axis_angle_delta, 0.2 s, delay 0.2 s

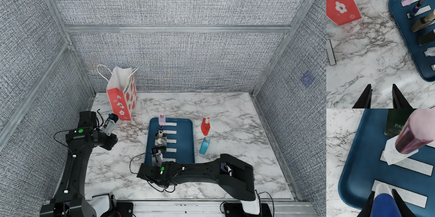R 178 92 47, 51 12 -85, 26 -97 2, 25. L 269 303 184, 44 -22 -87, -43 -90 1, 32. Camera -119 58 896, 63 1 -78, 1 -100 -1

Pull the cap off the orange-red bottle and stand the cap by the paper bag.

right position: -0.4 0.1 1.0; rotation: 0.99 -0.11 -0.08 0.7; gripper: 4.7
left gripper: 3.1
